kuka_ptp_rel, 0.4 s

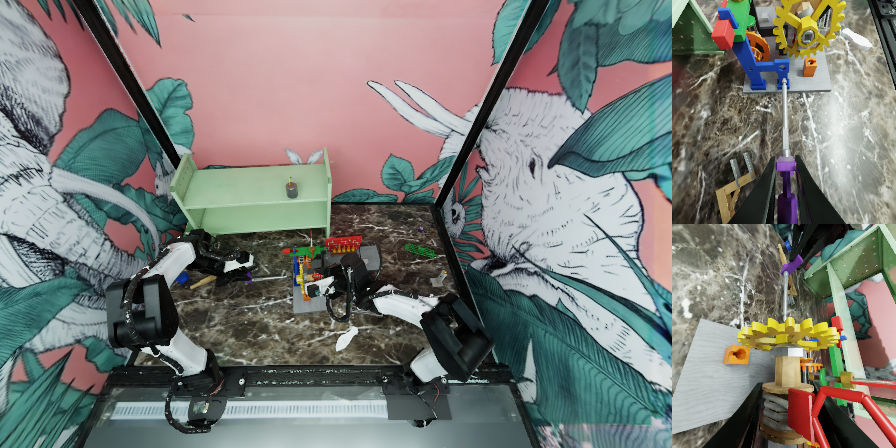R joints 38 87 40 15 -21 -66, 288 -3 119, 41 76 -50, 71 8 70, 48. L joints 10 96 66 -62 43 97, 297 239 111, 9 -69 -72, -99 -10 -2, 17. Camera -106 -46 891, 63 -2 -77, -1 -100 2

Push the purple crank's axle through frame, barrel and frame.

R: GRIP(4.6)
L: PTP_REL {A1 -0.90, A2 0.48, A3 0.56, A4 0.37, A5 0.06, A6 -0.82}
L: GRIP(0.0)
